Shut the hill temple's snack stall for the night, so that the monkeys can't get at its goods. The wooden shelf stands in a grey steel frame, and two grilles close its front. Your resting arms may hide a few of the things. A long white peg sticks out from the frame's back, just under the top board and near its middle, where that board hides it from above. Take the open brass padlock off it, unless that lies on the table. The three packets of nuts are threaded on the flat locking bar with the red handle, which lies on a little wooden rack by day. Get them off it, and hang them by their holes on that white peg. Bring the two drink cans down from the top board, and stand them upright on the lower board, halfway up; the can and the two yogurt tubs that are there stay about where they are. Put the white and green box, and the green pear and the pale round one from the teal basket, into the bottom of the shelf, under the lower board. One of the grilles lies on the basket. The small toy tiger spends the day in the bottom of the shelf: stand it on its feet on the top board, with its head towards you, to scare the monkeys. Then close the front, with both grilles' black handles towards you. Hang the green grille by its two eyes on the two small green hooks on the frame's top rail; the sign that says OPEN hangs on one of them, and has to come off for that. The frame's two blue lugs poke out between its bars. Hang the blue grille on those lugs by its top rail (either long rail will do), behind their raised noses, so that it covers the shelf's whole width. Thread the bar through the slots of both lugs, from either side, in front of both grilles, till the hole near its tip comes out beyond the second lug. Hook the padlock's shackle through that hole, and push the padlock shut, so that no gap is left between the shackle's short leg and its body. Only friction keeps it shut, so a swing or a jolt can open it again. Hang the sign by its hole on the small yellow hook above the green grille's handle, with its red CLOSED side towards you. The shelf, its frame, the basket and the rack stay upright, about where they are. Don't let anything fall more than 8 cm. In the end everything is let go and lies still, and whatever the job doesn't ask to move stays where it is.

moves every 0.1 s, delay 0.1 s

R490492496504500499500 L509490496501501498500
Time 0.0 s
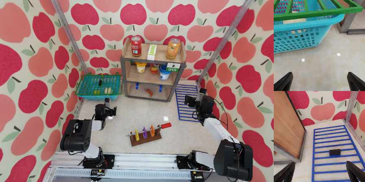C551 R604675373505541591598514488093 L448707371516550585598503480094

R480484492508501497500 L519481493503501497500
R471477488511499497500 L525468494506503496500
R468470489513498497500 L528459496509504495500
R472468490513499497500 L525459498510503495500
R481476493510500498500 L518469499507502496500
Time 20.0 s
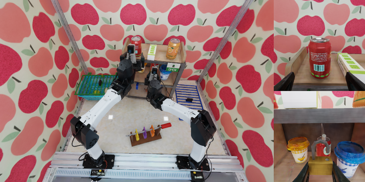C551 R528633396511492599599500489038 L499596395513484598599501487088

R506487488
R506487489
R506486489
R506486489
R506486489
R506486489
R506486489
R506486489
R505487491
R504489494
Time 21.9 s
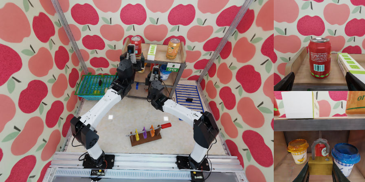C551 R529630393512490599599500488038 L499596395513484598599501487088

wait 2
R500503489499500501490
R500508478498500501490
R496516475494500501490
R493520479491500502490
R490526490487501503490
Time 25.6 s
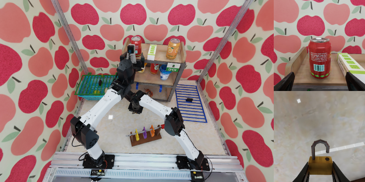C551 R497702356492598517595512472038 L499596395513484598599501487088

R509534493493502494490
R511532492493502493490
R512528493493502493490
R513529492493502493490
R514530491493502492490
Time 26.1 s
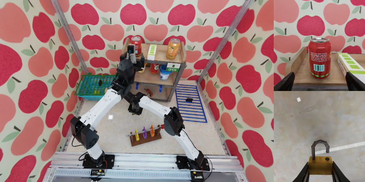C551 R496707356492598516595512472038 L499596395513484598599501487088

R514530491493502492490
R513526492493502493490
R513523492493502493490
R513521492493502493490
R513521492494502493490
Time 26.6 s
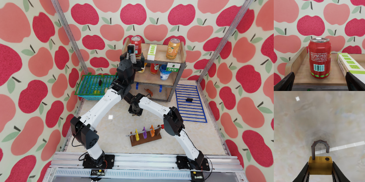C551 R497710355493599515595511472038 L499596395513484598599501487088

R513521492494502493490
R513520492494503493490
R512517493494502493490
R512517493494502493490
R512517493494502493490
R512517493494502493490
R512517493494502493490
R512517493494502493490
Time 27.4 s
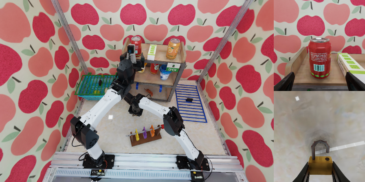C551 R497711355494599514595510472038 L499596395513484598599501487088

R512515494494502494490
R509510495496502495490
R506503498498502498490
R503499499
R502499500
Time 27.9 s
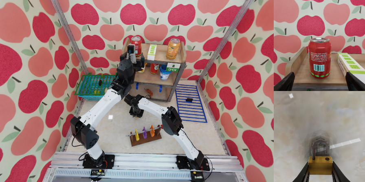C551 R500715353499600510595504470038 L499596395513484598599501487088

R502499500
R502499500
R502499499
R502499499
R502499499
R502499499
R502499500
R502499499
R502499499
R502499499
R502499499
R502502499 L499500510500501500500
R502505498499500499490 L499501521499502500500
R502505498 L501499530
R501505498 L502497535
R501505498499500499521 L503495532
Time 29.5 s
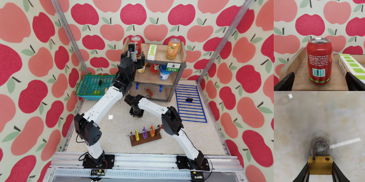C551 R500716353499600509595504469038 L500596403513484598599501487088

R501504499499500499521 L503494529499502500500
R501488499500499499518 L502495523
R502473499 L500497519499501501500
R502466500 L499499515
R504465504504499499530 L501499514
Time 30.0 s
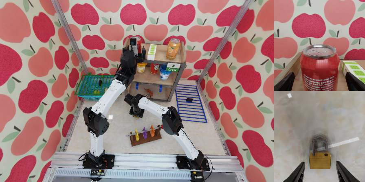C551 R500710354499600510595504469058 L502594412514484598599501486088

R508469506506498498530 L502499514499500500500
R513472509510498497516 L502497513
R515469513513497497500 L502498512500500500500
R520460517518496497500 L500499508
R524454520521496497500 L498501505
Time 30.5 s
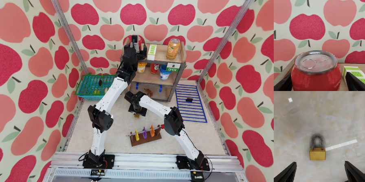C551 R503705355503599515595502470088 L504593416514483598599501486088

R519461518518496498500 L497501503
R520460518519497498500 L497499503
R522460518519497497500 L497499503
R527458516520497495500 L496499502
R518464515517497497500 L497500503
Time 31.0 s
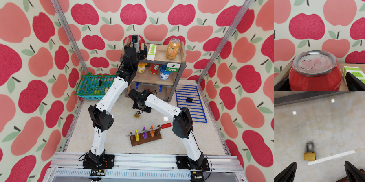C551 R513692359507594534596503473088 L504593416514483598599501486088

R518461516518498497500 L497500503
R520459516518498496500 L497500503
R525456516519498495500 L497500503
R519462514516498496500 L497500503
R519459515517498496500 L497500503
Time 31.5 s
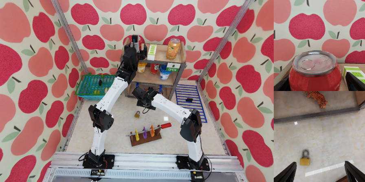C551 R520681362510588547597502475088 L504593416514483598599501486088

R518457515519498495500 L497500502
R522453515520498494500 L498501502
R517460513517499496500
R516456514517499496500
R516454514518499495500
